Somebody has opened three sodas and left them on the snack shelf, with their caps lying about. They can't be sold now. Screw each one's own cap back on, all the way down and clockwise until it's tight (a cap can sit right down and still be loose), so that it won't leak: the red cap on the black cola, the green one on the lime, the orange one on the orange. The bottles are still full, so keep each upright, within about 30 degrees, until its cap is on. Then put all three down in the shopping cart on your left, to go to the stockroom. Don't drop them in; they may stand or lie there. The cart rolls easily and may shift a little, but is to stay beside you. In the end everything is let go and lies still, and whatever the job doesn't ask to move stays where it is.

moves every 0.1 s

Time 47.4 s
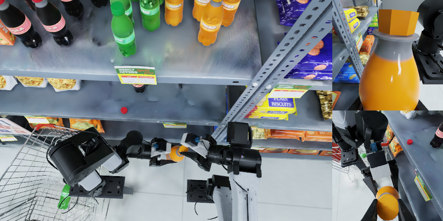C568 R513687290422557524533505594028 L509716292596527497497499400053

R497508503
R499508504
R499506505
R499506505
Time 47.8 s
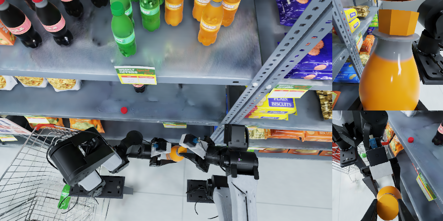C568 R512689290422558525534506594028 L509716292596527497497499400053

R499507504
R499507503502500500490
R499507503
R498507502
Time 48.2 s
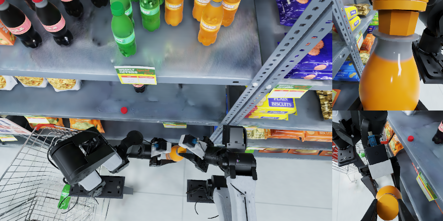C568 R512692290422558525534505594028 L509717292596529497498498400053

R498506501500499500490 L500498499
R498504500 L501495499502502498490
R499504500 L501493499502502497490
R500504500 L501493499502502497490
